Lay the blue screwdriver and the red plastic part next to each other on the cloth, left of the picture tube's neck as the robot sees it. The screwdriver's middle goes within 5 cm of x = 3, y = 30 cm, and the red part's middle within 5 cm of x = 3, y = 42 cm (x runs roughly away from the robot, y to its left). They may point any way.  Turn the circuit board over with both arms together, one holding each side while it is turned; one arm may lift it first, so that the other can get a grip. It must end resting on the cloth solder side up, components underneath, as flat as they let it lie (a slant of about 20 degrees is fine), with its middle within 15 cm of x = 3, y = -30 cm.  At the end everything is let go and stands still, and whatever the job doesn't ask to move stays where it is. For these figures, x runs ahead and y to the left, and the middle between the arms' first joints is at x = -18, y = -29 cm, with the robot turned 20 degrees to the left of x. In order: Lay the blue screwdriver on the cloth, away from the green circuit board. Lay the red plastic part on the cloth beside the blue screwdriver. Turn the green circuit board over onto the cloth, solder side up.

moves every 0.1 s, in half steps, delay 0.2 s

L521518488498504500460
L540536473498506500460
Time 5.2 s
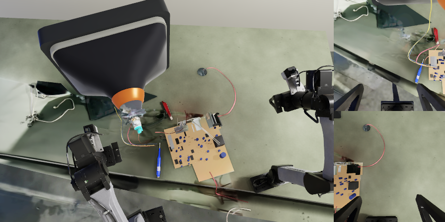C569 R609707344485589544595500532092 L439710292487590542595500531092

L570558455496512499470
L588560446502514502489
L596566448503516505494
L593572451504514503500
L589578463502512502500
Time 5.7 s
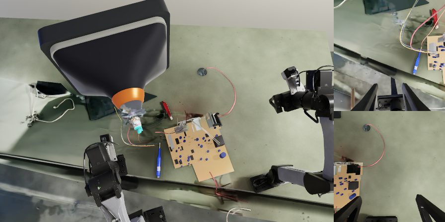C569 R609707344485589544595500532092 L452723283493593537598499522042

L587584472502508502500
L589588493502506500500
L586590509502504500500
L577590544504500499500
L572592569506498499500
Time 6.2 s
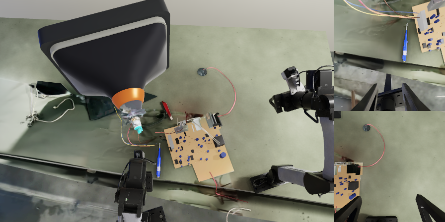C569 R609707344485589544595500532092 L474743273499595532600500502042

L555588582507496497500
L547584583511496496500
L529562569515496495500
L521544557517498495500
L512520543515498497500
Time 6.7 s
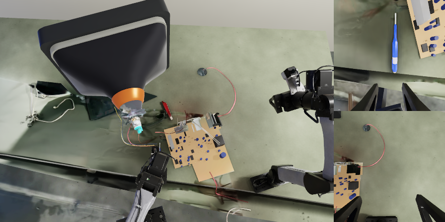C569 R609707344485589544595500532092 L486764281499597525600502499042

L508508530511498498500
L504498519508498500500
L502498513506498499500
L498500508
L499500506
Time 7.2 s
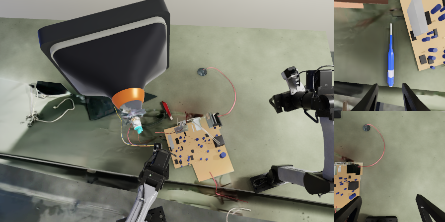C569 R609707344485589544595500532092 L488768286501595531600499499042

hold
hold
hold
hold
hold
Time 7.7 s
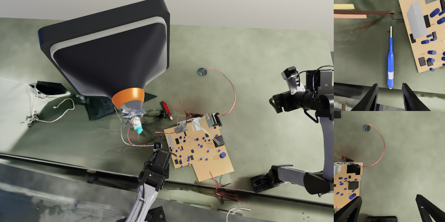C569 R609707344485589544595500532092 L488768287501595532600499500042

hold
L501520504
L502540509500502502500
L503562517
L505568525
L508554532506502499500
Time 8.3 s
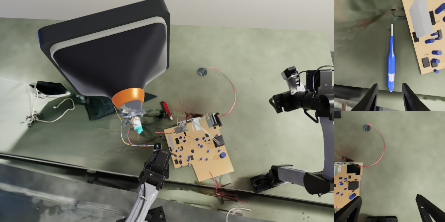C569 R609707344485589544595500532092 L488772287500595531600500500042

L509540536509502498500
L509522535511502498500
L507514528509504498500
L502506519506502499500
L500502510
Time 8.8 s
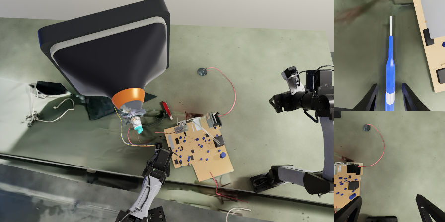C569 R609707344485589544595500532092 L489783290499595530600501500042

L499500506
hold
hold
hold
hold
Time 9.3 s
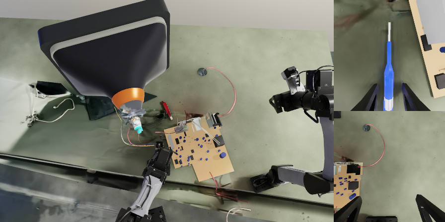C569 R609707344485589544595500532092 L489784291500595532600500500042

L498502502500504500460
L498502500500502500460
L500502500500502500481
L502500498498502500490
L502500498498502500490
L502500498498502500490
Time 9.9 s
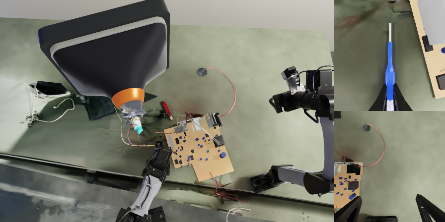C569 R609707344485589544595500532092 L489784292500594533600501499011

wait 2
L501480496
L502462492
L480430486498496500490
L463400482500490498490
L413396485503478496490
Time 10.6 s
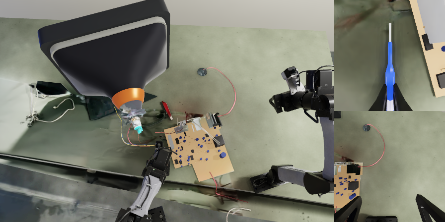C569 R609707344485589544595500532092 L488783291499595531600502498011

L376412479500472498490
L348450484494468499490
L350470497492472498490
L357482520497476495490
L360486539499478496490
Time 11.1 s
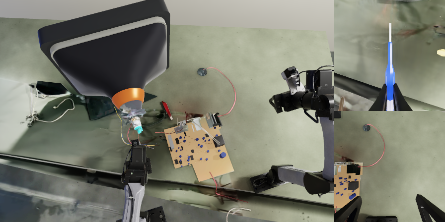C569 R609707344485589544595500532092 L463768290490594532597503522011

L360490556503478495490
L357488571511476498490
L351492580514474501490
L347496582516472503490
L362506577516474503490
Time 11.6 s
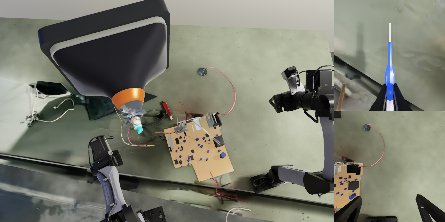C569 R609707344485589544595500532092 L432771294485596522589503545011

L378512569516476503490
L411522556514482503490
L431528549514486503490
L458528538512490502490
L473524533512492502490
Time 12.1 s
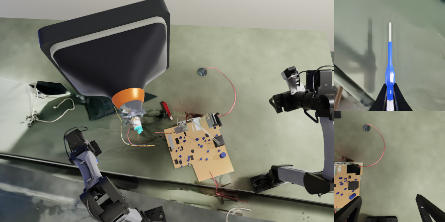C569 R609707344485589544595500532092 L406779304481596520581503559011

L480510529514494503490
L485504526514494503490
L490502518510494500490
L495502513508494500490
L498502510507494497490
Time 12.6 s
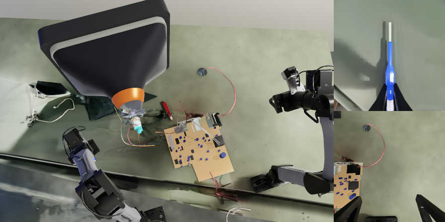C569 R609707344485589544595500532092 L403783306480595522580503560011

L498500510507494497490
L500500508507494497490
L500500508507494497490
L500500508505496497490
L501502504
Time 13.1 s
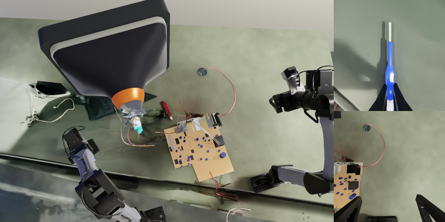C569 R609707344485589544595500532092 L403783307479595523579503561011

hold
hold
hold
hold
hold
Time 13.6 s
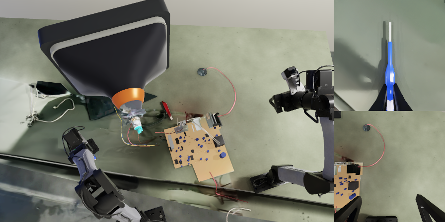C569 R609707344485589544595500532092 L403784307480595524578501562011

L500498502502500502532
L500498502500500500532
L500498500500500500523
hold
hold
hold
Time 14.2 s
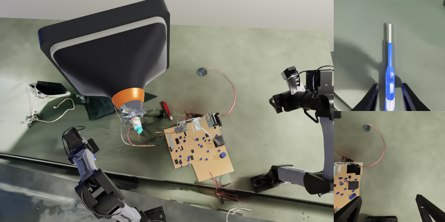C569 R609707344485589544595500532092 L403784308480595525578501562042

L502480498
L502460498
L500428498
L500396502
L536388485504502503500
L577394462505504503500
L625424435504506503500
L656454423498508500500
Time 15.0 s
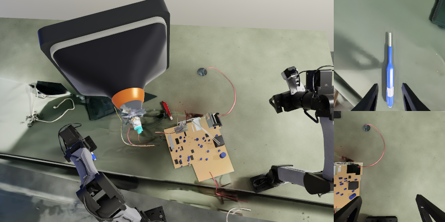C569 R609707344485589544595500532092 L403773308479594526578501562042

L663476418496508499500
L653480418498504502500
L648482421499500504500
L645484425499498506500
L646488443499498506500
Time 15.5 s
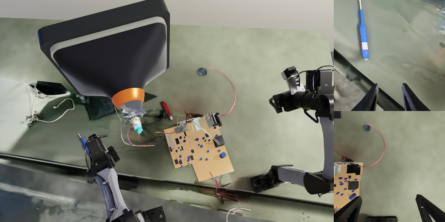C569 R609707344485589544595500532092 L434765296482593532584497555042

L644492455498494508500
L632496492498492508500
L620496522498488510500
L593494565502484513500
L581480606508486512500
